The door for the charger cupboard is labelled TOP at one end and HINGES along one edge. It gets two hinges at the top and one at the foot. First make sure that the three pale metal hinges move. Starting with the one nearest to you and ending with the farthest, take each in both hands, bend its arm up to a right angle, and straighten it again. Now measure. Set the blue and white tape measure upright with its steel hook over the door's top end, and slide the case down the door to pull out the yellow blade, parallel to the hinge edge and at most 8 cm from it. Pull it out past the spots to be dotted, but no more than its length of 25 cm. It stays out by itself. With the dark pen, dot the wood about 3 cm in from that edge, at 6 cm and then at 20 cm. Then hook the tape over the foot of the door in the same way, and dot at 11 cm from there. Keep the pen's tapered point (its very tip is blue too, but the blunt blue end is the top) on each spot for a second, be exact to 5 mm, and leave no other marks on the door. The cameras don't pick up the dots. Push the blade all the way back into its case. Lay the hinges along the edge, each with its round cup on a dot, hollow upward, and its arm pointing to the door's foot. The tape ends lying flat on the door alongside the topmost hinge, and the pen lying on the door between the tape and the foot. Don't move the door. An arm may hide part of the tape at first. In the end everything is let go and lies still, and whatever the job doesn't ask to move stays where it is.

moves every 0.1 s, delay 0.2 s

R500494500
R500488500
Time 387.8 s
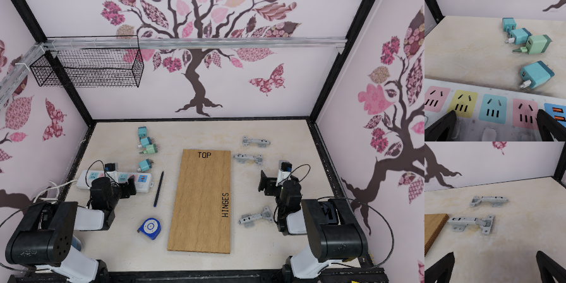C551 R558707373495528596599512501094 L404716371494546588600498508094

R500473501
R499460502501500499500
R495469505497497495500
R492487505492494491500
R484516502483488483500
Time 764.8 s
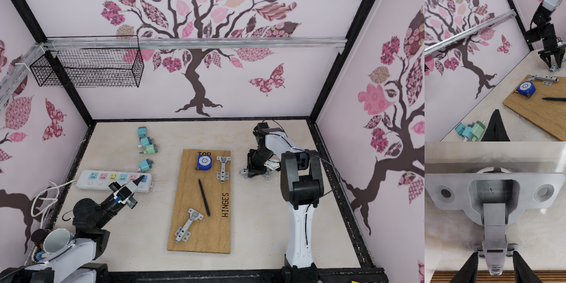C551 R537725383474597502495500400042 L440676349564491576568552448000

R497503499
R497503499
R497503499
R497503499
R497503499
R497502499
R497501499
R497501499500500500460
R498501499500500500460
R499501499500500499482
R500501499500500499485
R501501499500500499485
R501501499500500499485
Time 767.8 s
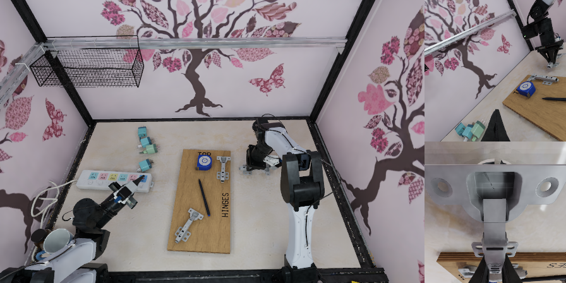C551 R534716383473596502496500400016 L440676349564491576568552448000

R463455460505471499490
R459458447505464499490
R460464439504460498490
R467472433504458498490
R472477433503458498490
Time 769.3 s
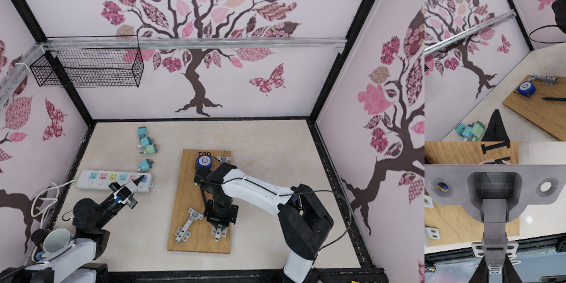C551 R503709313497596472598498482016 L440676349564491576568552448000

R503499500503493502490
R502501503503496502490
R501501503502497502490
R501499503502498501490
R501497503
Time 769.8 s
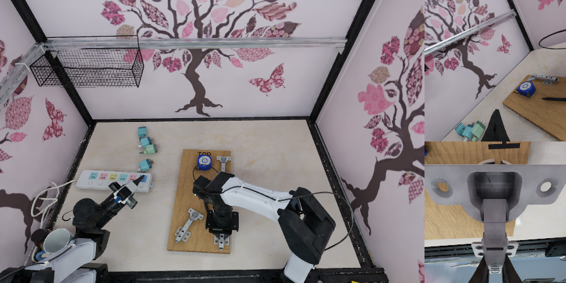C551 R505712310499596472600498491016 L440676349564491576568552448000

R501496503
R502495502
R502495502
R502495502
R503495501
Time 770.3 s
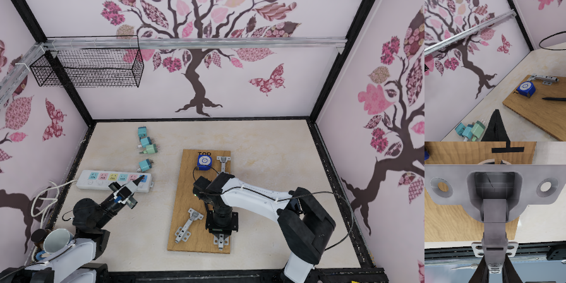C551 R504713311498596473600499492016 L440676349564491576568552448000

R503495501
R503494501
R502494502
R502494502
R502494502
R502494502
R502494502
R502494501
R502494501
R501494501
R500494502
R500494502
R499494502
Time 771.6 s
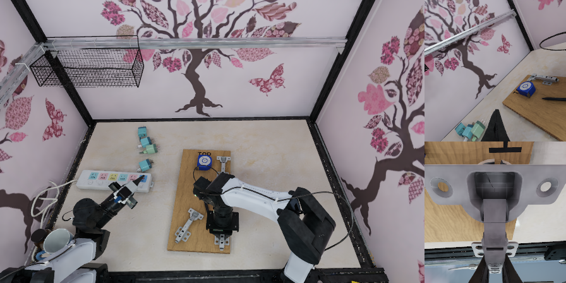C551 R505713310500596473600498493016 L440676349564491576568552448000

R499494502
R499494502
R499494502
R499494502
R499495502
R500496501
R500497501
R500498501
R500498501
R500498501
R500500501
R500502501
R500507501
R500511500
R500515500
R501517499
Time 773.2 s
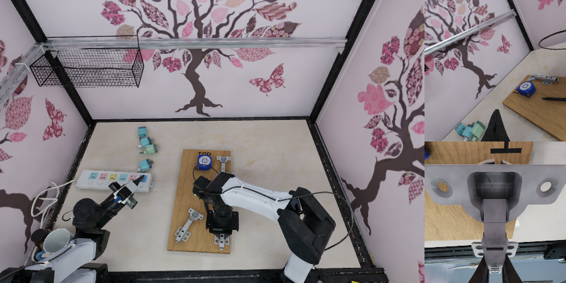C551 R504712311499596473600499493016 L440676349564491576568552448000

R501515500
R500514500
R500514500
R501515500
R502515499
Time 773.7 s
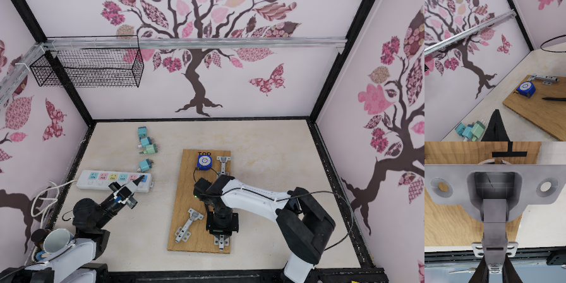C551 R504715311498597474600500493016 L440676349564491576568552448000

R502514499
R502513499
R502513499
R502513499
R502512499
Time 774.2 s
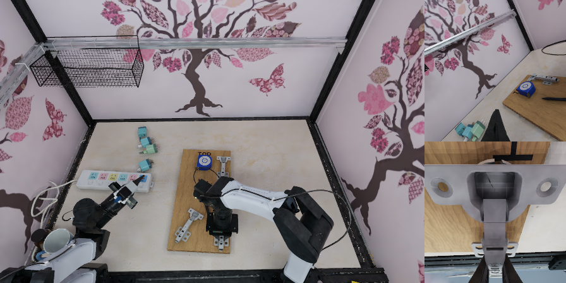C551 R504718311498597474600500493016 L440676349564491576568552448000

R502510499
R502509499
R503508498
R503508498
R503508498
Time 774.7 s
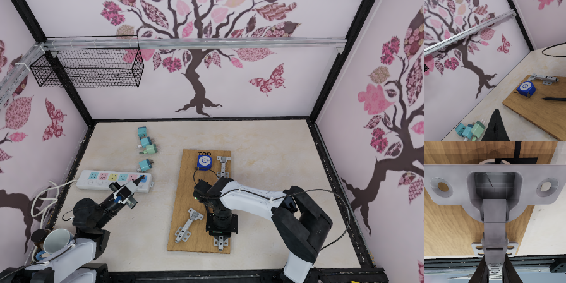C551 R504719311498597474600500493016 L440676349564491576568552448000

R503508498
R503508498
R503508498
R503508498
R503508498
R503507498
R501504500
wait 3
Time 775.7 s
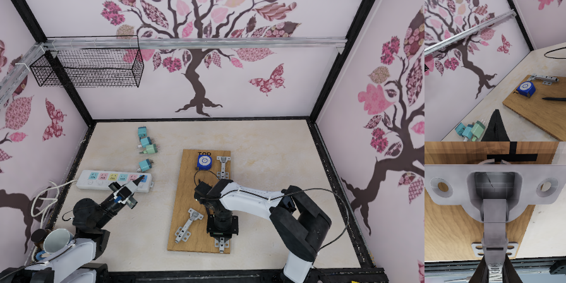C551 R505720311499596473600499493016 L440676349564491576568552448000

R500501500500500500527
R500501500500499500527
R500501500500499500521
hold
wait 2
R500494502 L496498500
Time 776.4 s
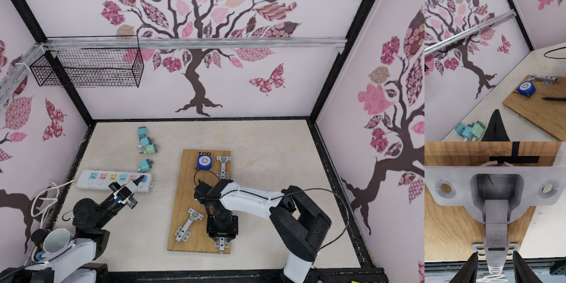C551 R505720311499596473600499494042 L440676349564491576568552448000

R499487503501500501500 L492497500
R500471507 L480492498
R499456511 L472489495
R500456511 L476490493499503499500
R503462507 L487493493498505499500
R498474502501504497500 L499498494497507498500
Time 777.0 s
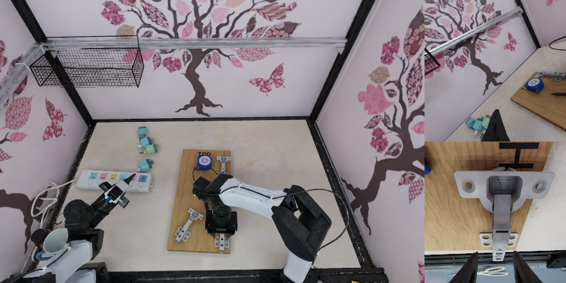C551 R503713314497597475600501494042 L430673349560489580571553454000

R488480504503508496500 L503498497497506498500
R465480509508517495500 L503497498498504499500
R448482510511523493500 L502496500
R435484506513530493500 L501497501
R432485503515535494500 L500497501
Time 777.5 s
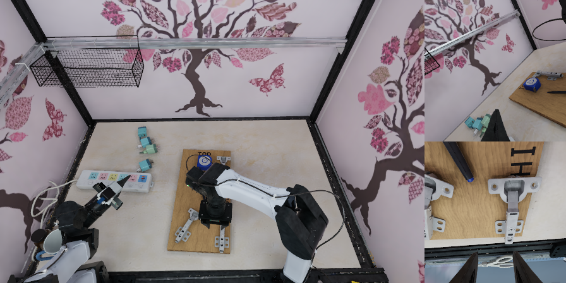C551 R493705318499598481599499485042 L430673347564490576569552449000

R445488499513534495500 L500497502
R457490498512531497500 L500497502
R478495499508524497500 L500497502
R491499501505518498500 L500497501
R499505502503511498500 L500498501
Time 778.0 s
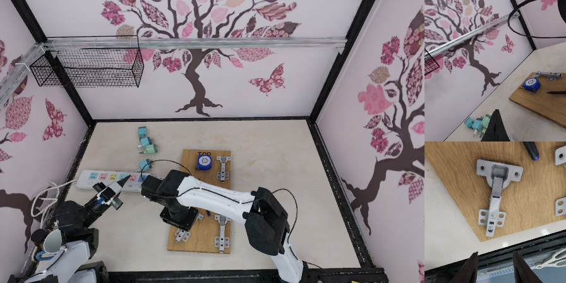C551 R469702317499600497590500456042 L430672347564490576569552449000

R500509503502507498500 L500498501
R500510502502505498500
R500510501502503499500 L500498501
R500506501502503499500
R499502501 L499498501
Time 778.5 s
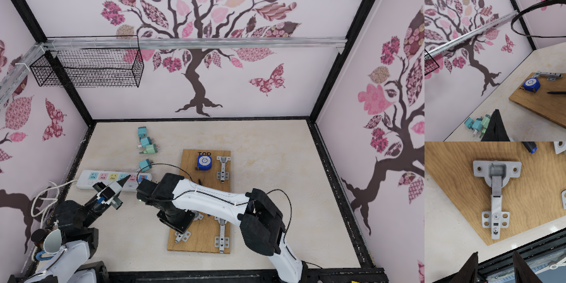C551 R469705317501600498586498449042 L430672347564490576569552449000

R498500501 L500498501
R498500501 L500498501
R498500501 L499498501
R498500501 L499498501
L499498501
R498500501 L499498501
L499498501
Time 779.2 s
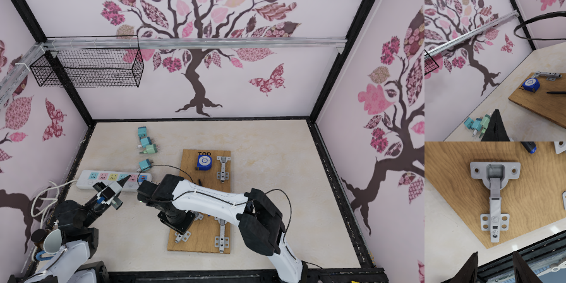C551 R469706317501600498585498448042 L430672347564490576568552449000

R498499500 L499498501
hold
hold
hold
hold
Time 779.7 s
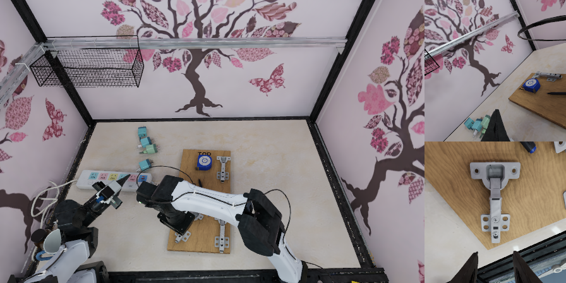C551 R469706317502600499585498447042 L430672348564490576569551449000

hold
hold
hold
hold
hold
hold
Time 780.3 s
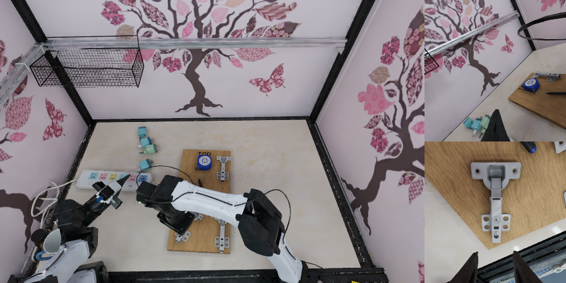C551 R469706317501600500585499447042 L429672348564491576569551448000

hold
R501503500
R502507501
R503516501
R505525501500500500500
R506531501
R503531502
R500527503
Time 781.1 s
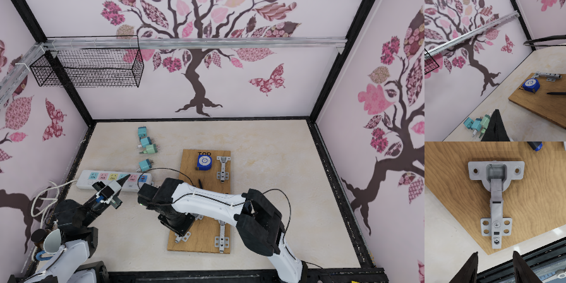C551 R470712317502600499585498447042 L429672348564491576569551448000

R500526504
R501521503
R502517502
R503510502
R504507502
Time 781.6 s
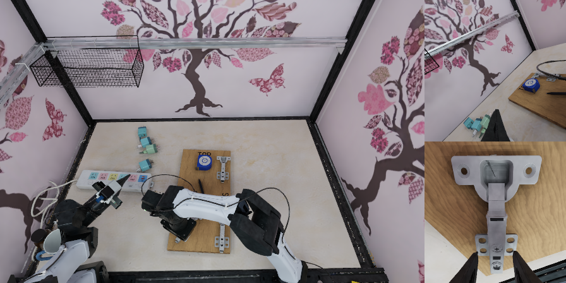C551 R469719317500600500585500447042 L429672348564491576569551448000

R505506501
R506506500
R507506500
R507506500
R507506500
R507506500
R508506500
R508506500
R508506500
R508506500
R508506500
R506505499
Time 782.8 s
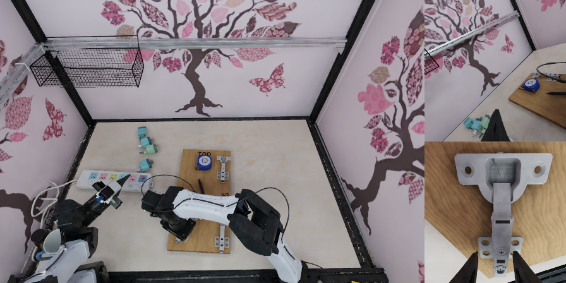C551 R468720317499600501585501447042 L429672348564491576569551448000

R503503500
R502502500
R503502500
R502502500
R502502500
R502502500
R502502500
R502502500
R502502500
R502502500
R502502500
R502502500500500499460
R503502500500500499460
R502502500500500500482
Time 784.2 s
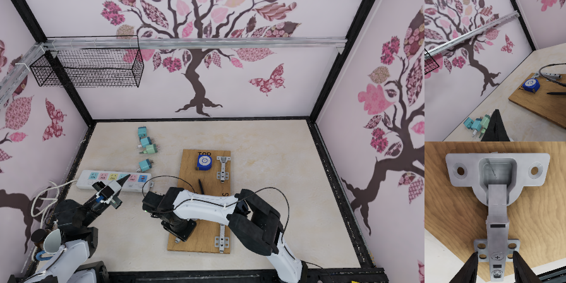C551 R469721317500600500585500447019 L429672348564491576569551448000

R502502500500500499485
R502502500500500499485
R502502500500500499485
R502502500
R502502500
R502502500
R502502500
R502502500
R502502500
R502502500
R502502500
R501490501501500501490
R499478501502500504490
R499463501502501504490
R499449501502501504490
R499445502502500504490
R497445504503500506490
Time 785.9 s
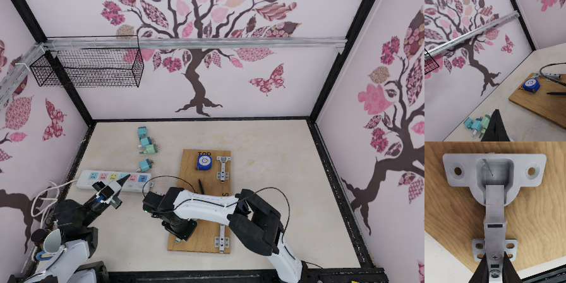C551 R471719317502600499585498447016 L429672348564491576569551448000

R505457509503498505490
R513468515502496504490
R526473529502490503490
R536475539503484503490
R548476543503478503490
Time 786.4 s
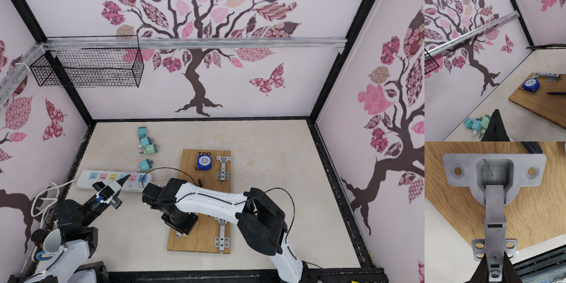C551 R473711321501600500587500450016 L429672348564491576569551448000

R554477543503474503490
R555479539503471504490
R554482536503469504490
R543484527503472504490
R532486521503475505490
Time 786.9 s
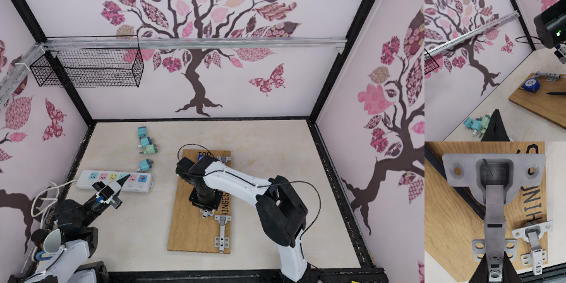C551 R498710338503600497596496472016 L429672348564491576569551448000

R515488512504481505490
R504490507504487505490
R496493505504492505490
R493495506504496505490
R492496505504498504490
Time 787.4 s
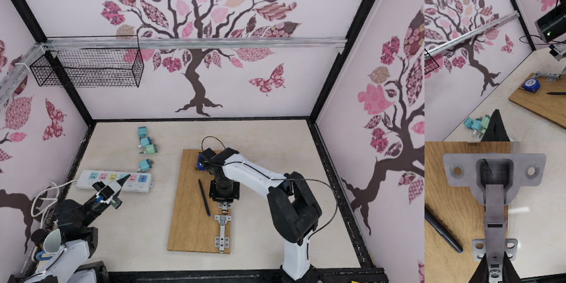C551 R508712342504600495600495492016 L429672348564491576569551448000

R492496505503499504490
R493494505503499504490
R494493505503500504490
R493493503503500503490
R493492503503500503490
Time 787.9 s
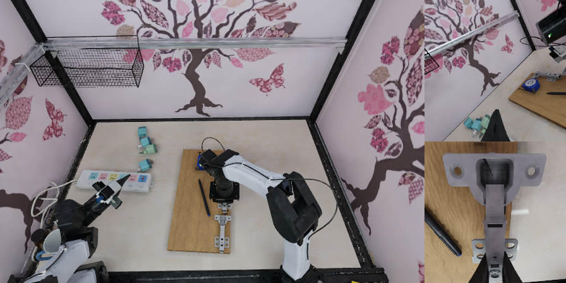C551 R508713342504600496600496494016 L429672348564491576569551448000

R493491504503500503490
R494491504503501503490
R494491504503501503490
R494491504503501503490
R495491504503500503490
R495491504503500503490
R495491504502500503490
R495491504502501503490
R495491504502501503490
R494491504502500503490
R494491503502500503490
R494491503502500503490
R494491504502500503490
R494491504502500503490
R494491503502500503490
R494491503502500503490
R494491503502500503490
R494491504502500503490
R494491504502500503490
R494491504502500503490
R494492504502500503490
R494491504502500503490
R495492503502500503490
R495492503502500503490
R495493503502501503490
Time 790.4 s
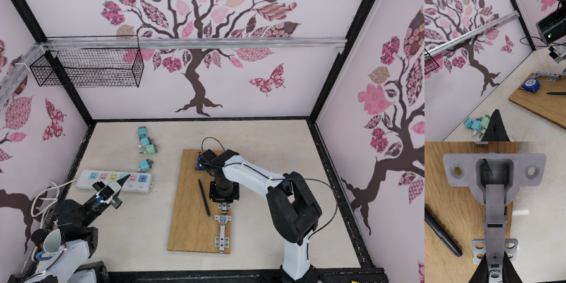C551 R508713342503600496600497494016 L429672348564491576569551448000

R495494503502501503490
R495496502502500502490
R494501502502500502490
R494506502502500502490
R494509501
R495511499
R496511498
R496510499
R497510499
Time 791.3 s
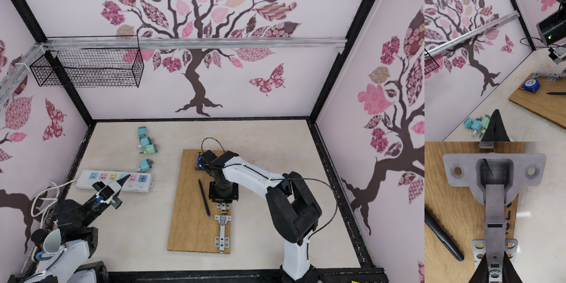C551 R507715343502600498600498494016 L429672348564491576569551448000

R497510499
R497510499
R497511498
R497510498
R498510498
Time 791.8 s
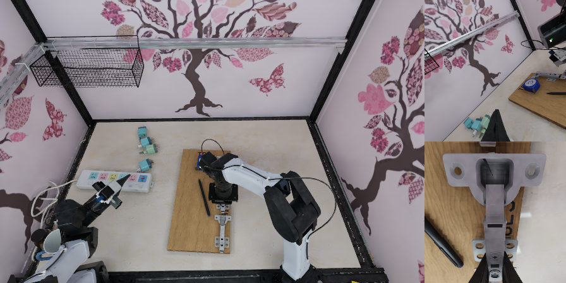C551 R507718343501600498600499494016 L429672348564491576569551448000

R497508498
R498507498
R498506498
R498505498
R498505498
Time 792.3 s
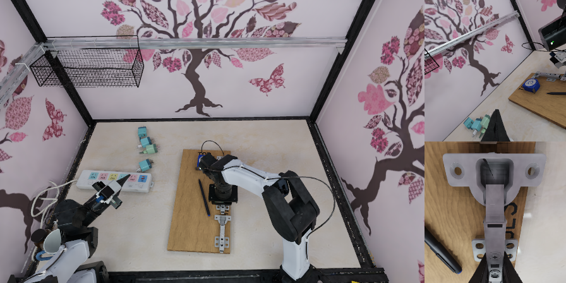C551 R507719343501600499600499494016 L429672348564491576569551448000

R498505498
R498504498
R498504498
R498504498
R498504498
R498504498
R498503498
R499502498
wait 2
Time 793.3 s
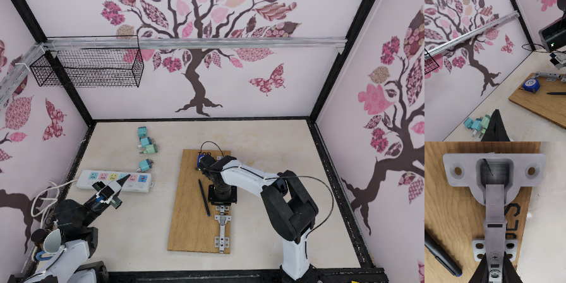C551 R506720343501600498600499494016 L429672348564491576569551448000

hold
R500501499500500500527
R500501499500500500527
R500500499500500500521
hold
hold
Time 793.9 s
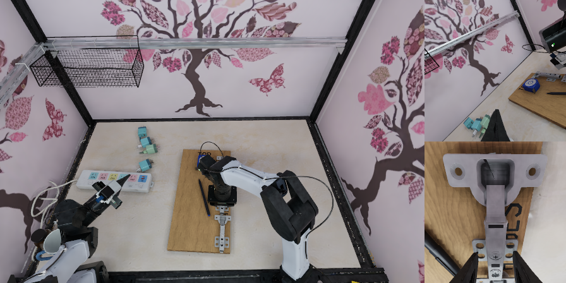C551 R506720343501600499600499494042 L429672348564491576569551448000

hold
R501495499 L500500500500500500540
R501489499 L501500500500500500540
R501473499 L500500500500500500540
R500457500 L501500500500500500517
R499454502 L501500500500500500510
R501458500
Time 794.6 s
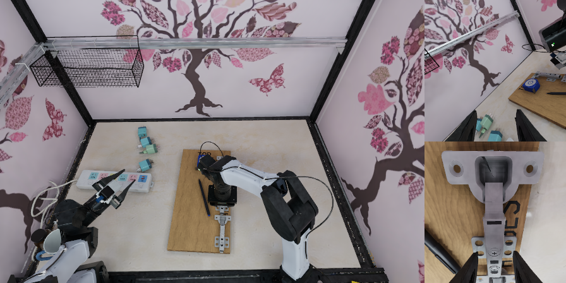C551 R506717343502600498600498494042 L429672348564491576569551448055

R512467499
R521472500
R537465504
R551456509
R562449507
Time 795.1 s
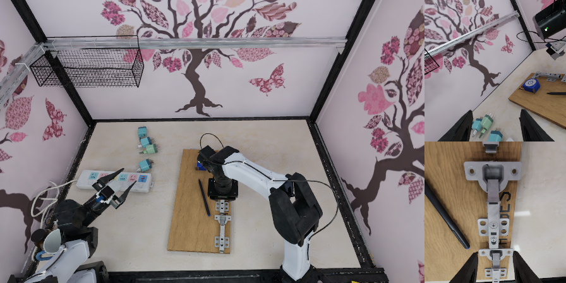C551 R509708344502600497600498493042 L429672348564490576569551448056

R566447501502497501500
R559453493501495500500
R551460488500494499500
R534472489499494499500
R521480491499495499500
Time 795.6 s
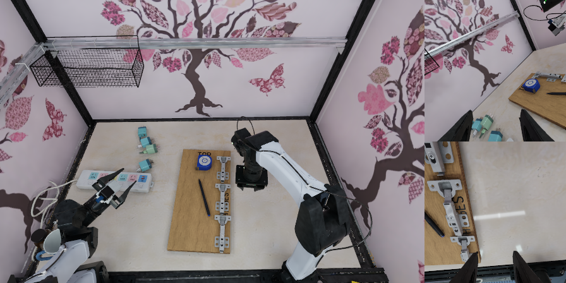C551 R532691346500600500599500489042 L429672348564490576569551448056

R511486494500496500500
R507489497501497500500
R505489499
R505489500
R505489500
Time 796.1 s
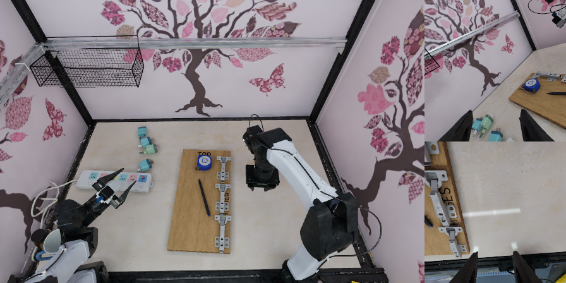C551 R536689344501600497600498493042 L429672348564490576569551449056

R505489500
R504489501
R504489501
R504489501
R504489501
R504489501
R504490501
R503494500
R502498499
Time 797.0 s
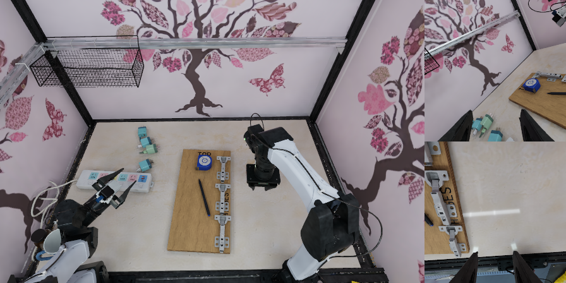C551 R537687344501600499600499493042 L429672348564491576569551449056

hold
hold
hold
hold
hold
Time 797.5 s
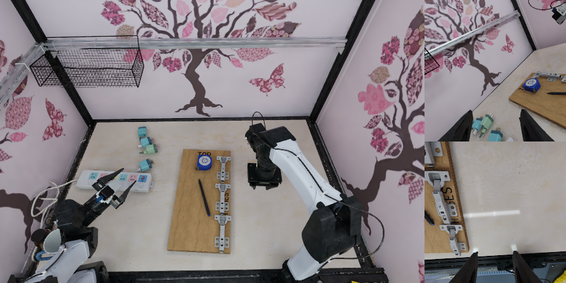C551 R537686344501600499600499494042 L429672348564491576569551449056

hold
hold
hold
hold
hold
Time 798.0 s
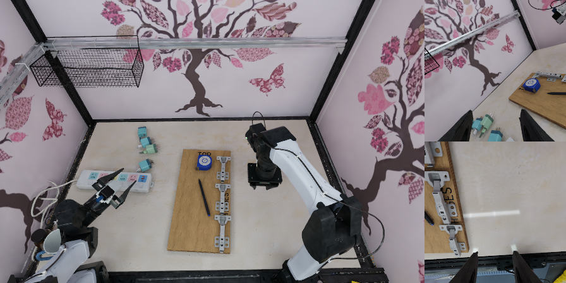C551 R538686344501600499600499494042 L429672348564491576569551449056

hold
hold
hold
hold
hold
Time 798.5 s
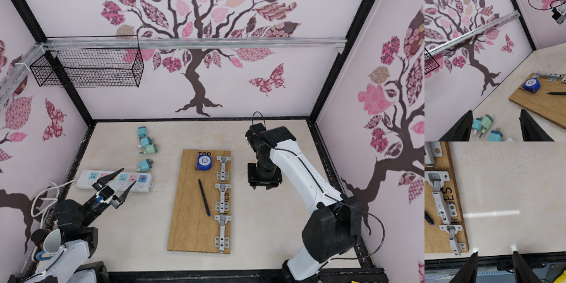C551 R538686344501600499600499494042 L429672348564491576569551449056

done
